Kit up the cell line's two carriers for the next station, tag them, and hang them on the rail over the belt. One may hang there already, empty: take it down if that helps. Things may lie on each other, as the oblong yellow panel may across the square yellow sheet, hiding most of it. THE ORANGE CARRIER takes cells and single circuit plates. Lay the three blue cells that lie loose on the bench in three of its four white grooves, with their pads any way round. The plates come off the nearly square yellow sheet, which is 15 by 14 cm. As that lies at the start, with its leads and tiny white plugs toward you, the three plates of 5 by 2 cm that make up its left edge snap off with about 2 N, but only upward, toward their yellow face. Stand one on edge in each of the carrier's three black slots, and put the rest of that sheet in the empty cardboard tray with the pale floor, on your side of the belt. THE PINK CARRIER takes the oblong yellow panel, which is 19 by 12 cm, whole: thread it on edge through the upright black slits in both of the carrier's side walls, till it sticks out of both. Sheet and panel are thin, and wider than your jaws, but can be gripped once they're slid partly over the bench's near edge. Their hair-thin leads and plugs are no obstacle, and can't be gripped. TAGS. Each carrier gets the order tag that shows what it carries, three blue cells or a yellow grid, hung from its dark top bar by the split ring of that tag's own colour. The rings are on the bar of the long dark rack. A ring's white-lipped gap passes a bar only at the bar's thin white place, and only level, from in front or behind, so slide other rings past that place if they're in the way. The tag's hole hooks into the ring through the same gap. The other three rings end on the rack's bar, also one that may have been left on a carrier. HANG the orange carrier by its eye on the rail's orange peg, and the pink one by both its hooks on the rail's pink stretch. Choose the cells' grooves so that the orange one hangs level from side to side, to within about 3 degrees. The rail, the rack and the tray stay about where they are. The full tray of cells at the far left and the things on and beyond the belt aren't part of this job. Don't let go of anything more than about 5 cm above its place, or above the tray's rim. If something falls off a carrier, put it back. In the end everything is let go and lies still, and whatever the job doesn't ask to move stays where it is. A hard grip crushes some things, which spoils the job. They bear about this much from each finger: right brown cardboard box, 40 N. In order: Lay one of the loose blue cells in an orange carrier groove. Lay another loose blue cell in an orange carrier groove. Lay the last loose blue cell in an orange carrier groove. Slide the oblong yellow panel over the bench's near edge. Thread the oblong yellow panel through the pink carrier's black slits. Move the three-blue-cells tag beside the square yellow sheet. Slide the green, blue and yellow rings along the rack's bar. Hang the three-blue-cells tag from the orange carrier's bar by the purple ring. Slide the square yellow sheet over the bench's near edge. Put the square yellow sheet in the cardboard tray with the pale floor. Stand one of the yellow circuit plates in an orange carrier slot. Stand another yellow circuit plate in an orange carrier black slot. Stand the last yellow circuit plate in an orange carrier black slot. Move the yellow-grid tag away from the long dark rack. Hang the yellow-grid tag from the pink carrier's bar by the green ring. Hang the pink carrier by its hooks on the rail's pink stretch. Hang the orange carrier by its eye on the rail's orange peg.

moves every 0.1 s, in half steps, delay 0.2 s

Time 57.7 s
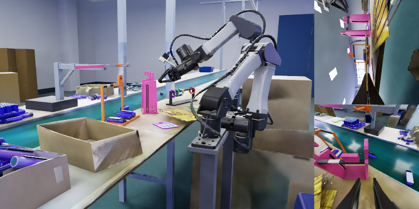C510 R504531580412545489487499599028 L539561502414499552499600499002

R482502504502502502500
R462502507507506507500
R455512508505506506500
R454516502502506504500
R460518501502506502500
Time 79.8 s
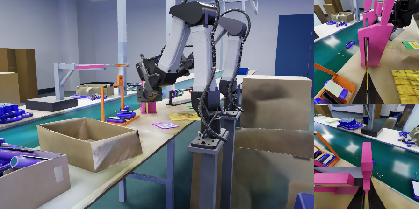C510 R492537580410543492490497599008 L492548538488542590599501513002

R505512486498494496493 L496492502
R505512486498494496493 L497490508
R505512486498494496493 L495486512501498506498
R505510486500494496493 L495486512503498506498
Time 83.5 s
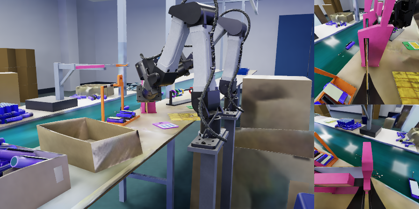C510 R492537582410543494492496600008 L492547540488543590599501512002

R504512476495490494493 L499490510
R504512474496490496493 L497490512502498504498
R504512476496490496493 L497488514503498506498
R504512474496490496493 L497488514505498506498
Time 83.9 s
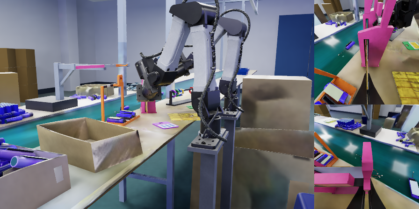C510 R492537582410543494492497600008 L492547540488543589599501512002

R504512474496490496493 L497488514506498505498
R504512476496490496492 L497488514509498507498
R504512476496490496492 L497490514511498507498
R504512474496490496492 L497490514511498507498
R504512474495490494493 L497490514513498507498
R506514473495490494492 L497494512510498505498
R506514473495490494492 L499498510510498505498
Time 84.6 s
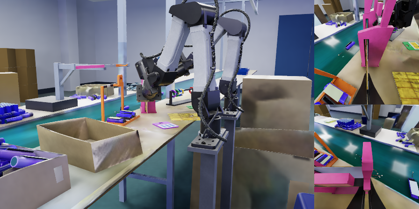C510 R492537582410543495492496600008 L491547540488542590599501512002

R506514473494490495492 L501502510506498503498
R506516471494490495492 L501506510
R508516471494490495492 L501504512502498502498
R508516471494490495492 L501502512
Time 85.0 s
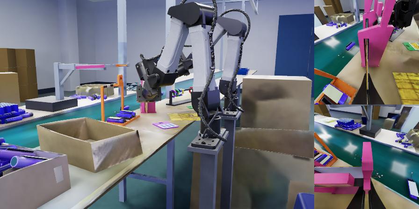C510 R491537582410542495492495600008 L491548540488541590599502513002

R508516471494490495492 L499498516
R508516471494490495492 L500492520
R508516471494490495493 L498492520
R507516469494490495492 L500492520
R507516469494490495492 L500494518
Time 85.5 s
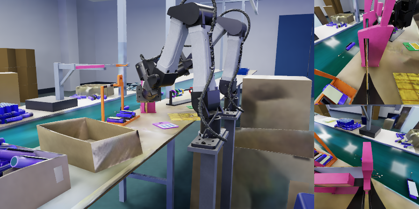C510 R491537583410542495492495600008 L491548540488541590599501513002

R507516469494490495492 L500492518
R507516469494490495492 L500492518
R507516467494490495492 L500492518
R507516469494490495492 L500492518
R507516469494490495492 L500492518
R507516467494490495492 L500492518
R507516467494490495492 L500492518
R507516467494490495492 L500492518
R507516467494490495492 L500492518
R507516467494490495492 L500492518
R507516467494490495492 L501496512498500502498
R507516467494490495492 L503500508494502501498
R507516467494488495492 L504500504494502501498
R507516467494488495492 L504500500492502501498
R505514465494488495492 L504498498494500501498
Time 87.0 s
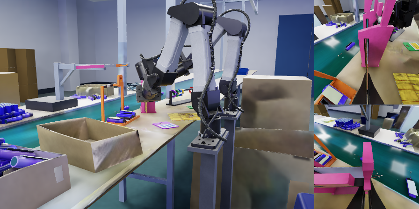C510 R492537583410543497494495600008 L491548541488542590599501512002

R505514467494488495492 L501496494494500503498
R505514465494488495492 L500498498
R505514465494488495492 L500496500
R505514465494488495492 L498494504
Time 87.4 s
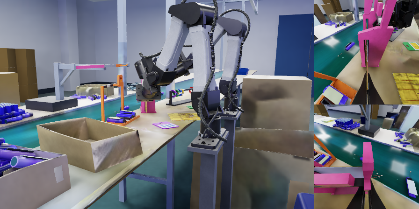C510 R492537583410543496494495600008 L491547541489543590599501512002

R505514465494486495492 L499492510500500504498
R505514465494486495492 L499492510
R505514465494488495492 L497492510505500506498
R505514467494488495492 L497492510506500505498
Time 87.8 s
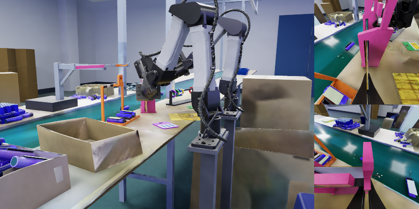C510 R492537583410543497494495600008 L491547541489544589599501511002

R505514467494488495492 L497492512506500505498
R505514465494486495492 L497492512508500505498
R505514465494488495492 L497494512511500507498
R505514465494488495492 L497494512513500507498
R505514465494488495492 L499492510513500507498
R507516465494486495492 L499492512513500507498
R507516465492486495492 L499490512513500507498
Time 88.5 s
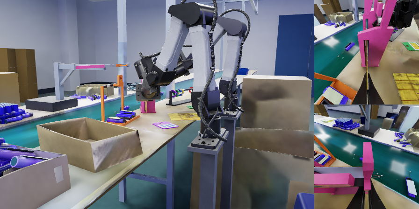C510 R492537583410543497494495600008 L491547541489542590599501511002

R507516465492488495492 L499496510510500505498
R507516465492488495492 L501504508508500503498
R507516465492488495492 L501502510506500503498
R507516465492488495492 L501502510502498502498
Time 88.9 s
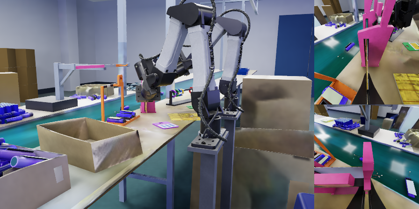C510 R491537583410543497494494600008 L491548541489541591599501511002

R507516463492486495492 L501500512
R507516463492486495492 L501500514498498502498
R507516463492486495492 L500496518
R507516463492486495492 L498490522500500504498
R507516463492486495492 L500490520
R507516461492486495492 L500490520
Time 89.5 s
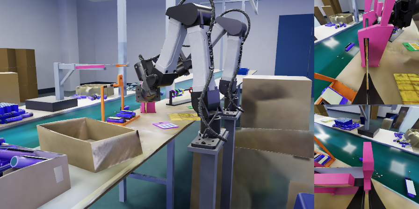C510 R492537584410543498495494600008 L491548542490541591599501511002

R507516461494486495492 L500490518
R507516461494486495492 L500492518
R507516461492486495492 L500492518
R507516461492486495492 L500490518
R507516461492486495492 L500492518
R507516461492486495492 L500492518
R506516459494486495492 L500492518
R506516459494486495492 L500490518
R507516461492486495492 L500492518
R507516461492486495492 L500490518
R506516459492486495492 L500490518
R506516459492486495492 L499494514498498504499
R506516459492486495492 L501498510496496502499
R506516459492486495492 L503498508494496503499
R506516459492484495492 L504496504494496503499
R506516459494484495492 L504496502492494501499
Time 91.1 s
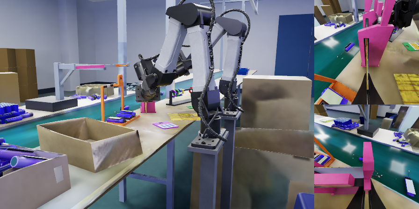C510 R492537584410543498495495600008 L491548542490541590599501511002

R506516459492484495492 L504496500492494501498
R506514459494484495492 L504494500494494503498
R506514459494486495492 L502494502494494503499
R507516461492486495492 L501494508496496502499
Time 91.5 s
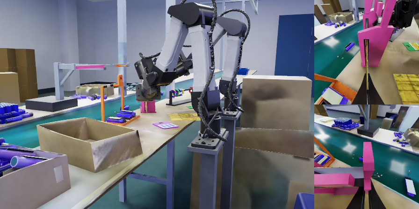C510 R492537584410543498495494600008 L491547542489543590599502512002

R507514461492486495492 L499492512498496502498
R507516461492486495492 L499492514500496504498
R505514463494486495492 L499490516502498504498
R505512463494486497492 L499490516505498506498
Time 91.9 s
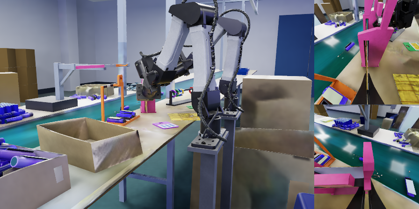C510 R492537584410543497495494600008 L491547542489544589599501512002

R505512463494486497492 L499490516506498505498
R505512463494486497492 L499490516508498505498
R505512463494486497492 L497490516508498505498
R505512463494486497492 L497492516510496505498
R505512463494486497492 L497492516513496507498
R505512463494486497492 L497492516513496507498
R505514463492486495492 L497490516513496507498
R505514463492488495492 L497492516512498505498
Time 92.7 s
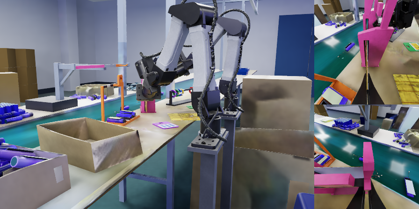C510 R491536584409542498494493600008 L491547542488542590599502512002

R507516461492488495492 L497492514512498505498
R507516461490488495492 L499498512510498503498
R507518461489486493492 L501506510506496501498
R507518461487486493492 L501504510
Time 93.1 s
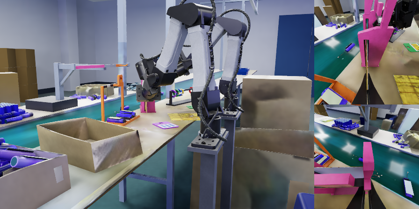C510 R491536584409542498494492600008 L491547542488541591599502512002

R507518461487488493492 L501504512502496502498
R506518459487488493492 L501502514500496500498
R506518459487486493492 L499502516
R506520459487488493492 L500496520498498500499
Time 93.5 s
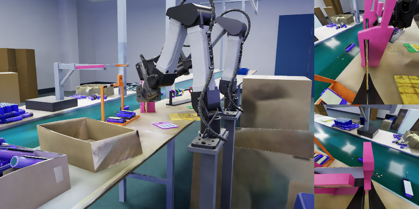C510 R491536584409542498495492600008 L491548543488540591599502512002

R506518459487486493492 L500492524498498502499
R506518459487486493492 L500492522
R506518457490486495492 L500492522
R506518457490484495492 L502494520
R506518457490484495492 L502494520
R506516457490484495492 L502494520
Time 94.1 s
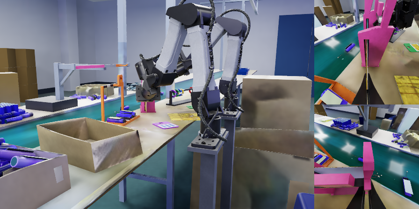C510 R491536585409542499496492600008 L491548543488541590599502512002

R506516457490484495492 L502494520
R506516457490484495492 L502494520
R506516457490484495492 L502492520
R506516457490484495492 L502492520
R506516457490484495492 L502494520
R506516457490484495492 L502492520
R506516457490484495492 L502492520
R506516455490484495492 L502494520
R506516455490484495492 L503496516498500502498
R506516457490484495492 L507500511496502500498
R506516457490484495492 L507500509
R506516455490484495492 L507500507494502501498
R506516455490484495492 L506500503492502501498
R506516455490484495492 L506500501492504501498
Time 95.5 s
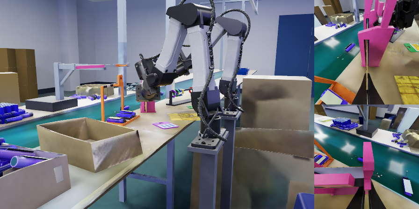C510 R491536585409542500496493600008 L491547543488542590599502512002

R506516455490484495492 L504502498492504501498
R506516455490484495492 L504502496494502501498
R506516455490484495492 L502502496494502501498
R506516455490484495492 L500500498
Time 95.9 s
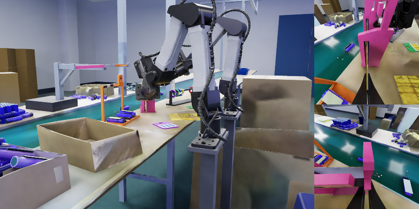C510 R491536585409542500496493600008 L491547543490543590599501511002

R506516455490484495492 L498498502496502502498
R506516455490484495492 L499496508
R506516455490482495492 L499494510500500504498
R506516455490482495492 L497492512503500506498
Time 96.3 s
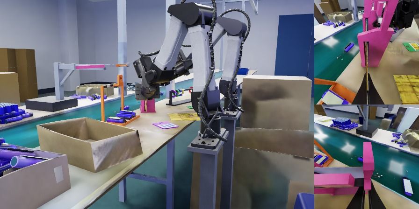C510 R491536585410543500496493600008 L491547543491544589600501510002

R506516455490482495492 L497492512505500506498
R506516455490482495492 L497494512506500505498
R506516455490482495492 L497494512506500505498
R506516455490482495492 L497494512509500507498
R506516455490482495492 L497494512511500507498
R506516455490482495492 L499494512513500507498
R506516455490482495492 L499492512513500507498
R506516455490482495492 L499492512513500507498
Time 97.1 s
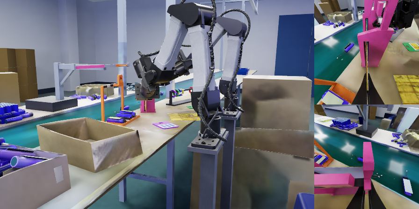C510 R491536585409542500496493600008 L490547543491543590600501510002

R506516455490482495492 L497490514513500507498
R506516455490482495492 L497490514515502507498
R506516455490482495492 L499492512513500507498
R506516455490482495492 L499496512512500505498
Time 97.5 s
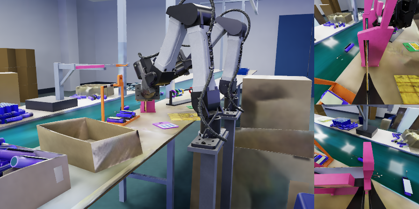C510 R491536585409542500496493600008 L490547543491542590600501510002

R506516453490482495492 L501498512508500505498
R506518453490482495492 L501500512506500503498
R506518453490482495492 L501498514
R506518453488482495492 L501498514502500504498
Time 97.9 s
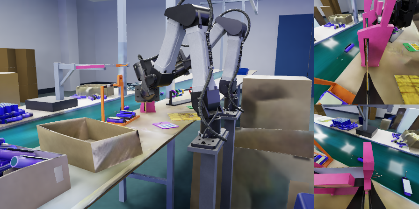C510 R491536585409542500497492600008 L490548543491540591600501510002

R506518453488482495492 L499498516500500504498
R506518453488482495492 L500498518498500502498
R506518453488482495492 L500494522
R506518453490482495492 L498490524500500504498
R506518451490482495492 L498490522
R506516451490480495492 L500490522
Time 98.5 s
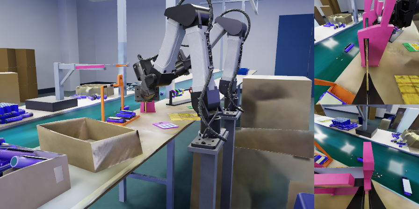C510 R491536585409542501497492600008 L490548543491541591600501509002

R506516451490480495492 L500490522
R506516451490480495492 L500490522
R506516451490480495492 L500490522
R506516451490480495492 L500490522
R506516451490480495492 L500490522
R506516451490480495492 L500490522
R506516451490480495492 L500490522
R506516451490480495492 L500490522
R506516451490480495492 L500490522
R506516451490480495492 L500490522
R506516451490480495492 L500490522
R506516451490480495492 L501494516498498504499
R506518451490480495492 L503498512494498503499
R506516451490480495492 L505498510494498503499
R506516451490480495492 L505498506492498503499
R506516451490480495492 L506498503492498503499
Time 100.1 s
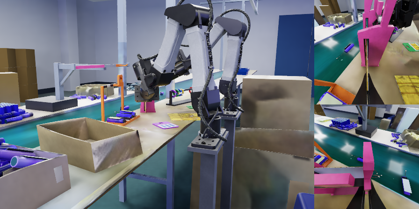C510 R491536585409542501497492600008 L490548544491542591600501509002

R506516451490480495492 L506498499490498501499
R506516451490480495492 L506498499492498501499
R506518451490482495492 L504496498492496503499
R506518451490482495492 L502498502494496503498
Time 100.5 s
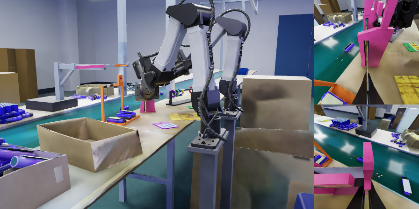C510 R491536585409542500497492600008 L490547544491543590600501510002

R506518451490482495492 L501498508496498504499
R506516453490482495492 L501494512
R506516453490482495492 L499492516500500504499
R506516453490482495492 L499492516503500506498
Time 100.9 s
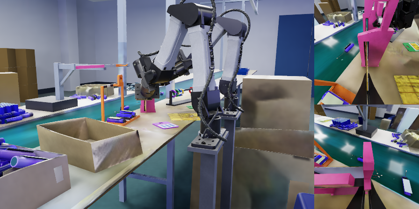C510 R491536585409542500497493600008 L490547544491544589600501510002

R506516451490482495492 L499492516505498506499
R506516451490482495492 L499492516506498505499
R506516453490482495492 L499492516507498507499
R506516453490482495492 L499492516509498507499
R506516453490482495492 L499492516511498507499
R506516453490482495492 L499492516513498507498
R506516453490482495492 L499492516513498507498
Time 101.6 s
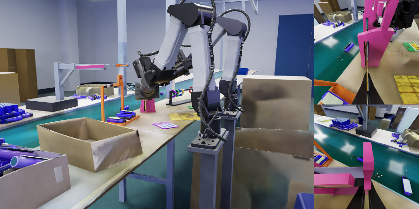C510 R491536585409542500497493600008 L490547544491544589600501510002

R506518453490482495492 L499492516513500507498
R506518453487482493492 L499492516513500507499
R506518451487482493492 L499490516515500507499
R506518451487482493492 L499490516515500507498
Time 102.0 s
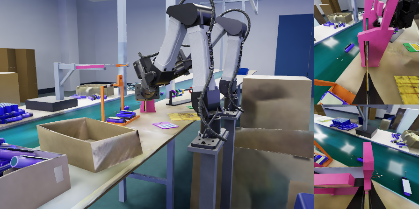C510 R491536585409542500497492600008 L490547544490542590599501510002

R508520451487482493492 L501494514513500507499
R508520451485482493492 L501500512510498505498
R508522451485482493492 L501500512506498503499
R508522451485482493492 L501500512
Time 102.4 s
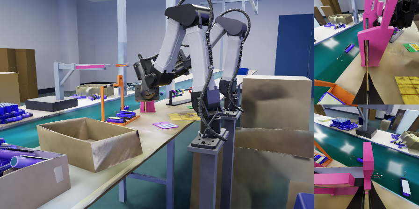C510 R491536585409542501496490599008 L490548544490540591599501510002

R508522451485482493492 L501500514502500504498
R508522451485484493492 L501500516500500502498
R508522451485482493492 L502500518
R508522451485482493492 L500500520498498502498
R508522451485482493492 L500494522
R508522451485482493492 L498490524498500504498
R508522449485482493492 L500490524
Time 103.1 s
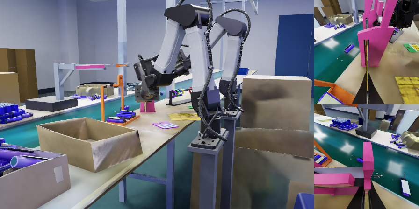C510 R491536586409542501497491599008 L490548544490540591599501510002

R508522449485482493492 L502492524
R507522447485480493492 L502492522
R507522447485480493492 L502492522
R507522447485480493492 L502492520
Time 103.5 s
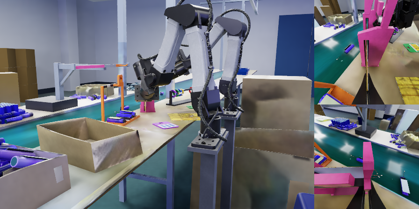C510 R491536586409542501497491600008 L490548544491541591600501510002

R507520447485480493492 L502492520
R507522447485480493492 L502492522
R507522447485480493492 L502492522
R507522447485480493492 L502492520
R507520447485480493492 L502492520
R507520447485480493492 L502492520
R507520447485480493492 L502492520
R507522447485480493492 L502492520
R507522447485480493492 L505494514500502502499
R507520447485480493492 L507496507498506500498
R507522447485480493492 L506496501496506498498
R507522447485480493492 L504496496496506498498
R507522447485480493492 L499494492
R507522447485480493492 L495492486
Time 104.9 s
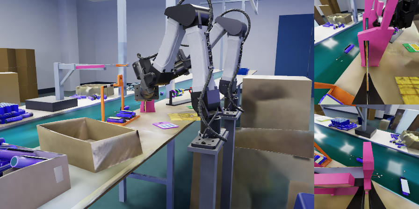C510 R491536586409542502498491600008 L490547545492542590600501509002

R507520447485480493492 L497494488
R507522447485480493492 L501494490
R508520449485482493492 L501494492
R508522449485482493492 L503494492
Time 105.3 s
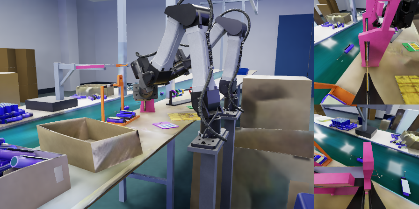C510 R491536585409542501497491600008 L489547544493543590600501507002

R508520451485482493492 L503494494
R508520451485482493492 L503494494
R508520451487482493492 L504496496
R508520453487482493492 L502496498
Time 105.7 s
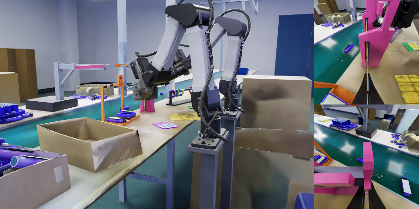C510 R491536585409542500496492600008 L489547544494543590600500507002

R508518457488484495492 L502496500
R508518459490484495492 L502496502
R509518461490484495492 L502496502
R509518461489484493492 L502496502
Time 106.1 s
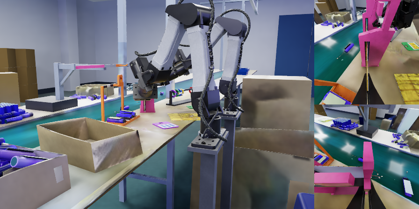C510 R491536584409542500496492600008 L489547543494544590600500507002

R507518461489484493492 L500496502
R507518461489484493492 L500496502
R507518461489484493492
R507516461490484495492 L500496502
R507518461489484493492
R507518461489484493492
R509518461489484493492
R507518461489484493492 L501496494502496502498
R507518461490484495492 L505496488504494502498
R509518461489484493492 L508496481502492502498
R509518467489488493492 L510496479502492502498
R510518473489490493492 L510498479502492502498
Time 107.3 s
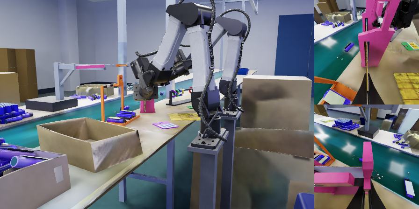C510 R491536583409542496493493599008 L490547541492543590600500508002

R508518481491494493492 L512498479502492502498
R509516487493496493493 L514500479502494502498
R509516491494498495493 L516502481
R508514497495500494493 L511502487
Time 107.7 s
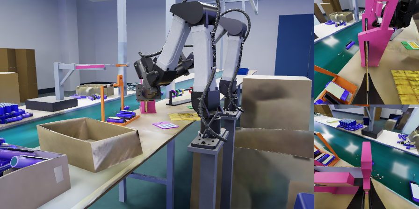C510 R491536580410542491488495599008 L492547538489543590599500512002

R506512501497502494493 L507502493
R504512504499504494493 L504502498
R504510504500504496493 L504500498
R504510504500504496493 L504502498
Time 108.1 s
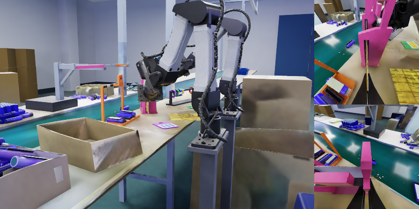C510 R491537579410542490487497599008 L493547536488543590599500514002

R504510504499504494493 L504502498
R505510506500504496493 L504500498
R505510506500504496493
R505510506500504496493
R505510506500504496493
R505510506500504496493
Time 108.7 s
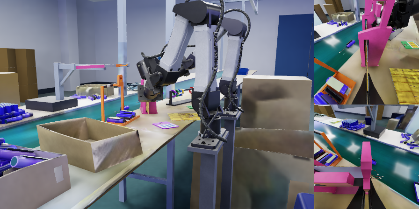C510 R491537578410542489487497599008 L493547536487542590599501514002

R505510506499504494493
R505510506499504494493
R505510506500504496493 L500498502500500500498
R505510506500504496493 L500496502502498500498
R505510506499504494493 L502498500
R505510506500504496493 L502502498
R505510508500504496493
R505510508500504496493
R503508508500504496493 L498500504
R503508508500504496493 L499500508
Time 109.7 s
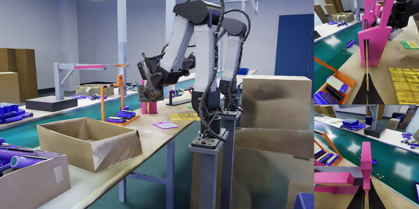C510 R492537578410542488486497599008 L493547535487542590599501514002

R503508508500504496493 L497500510
R503508508500504496493 L497500512
R503508508500504496493 L495500514
R503508508500504496493 L495498516
R503508508500504496493 L496498520
R503508508500504496493 L494498523
R503508508500504496493 L494498527
R503508508500504496493 L494500529
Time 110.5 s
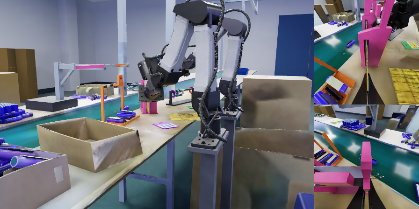C510 R492537578410542489486497599008 L493547536486542590599501515002

R503508508500504496493 L496500524
R503508508502504496493 L496500520
R503508508502504496493 L495500516
R503508508 L495500516
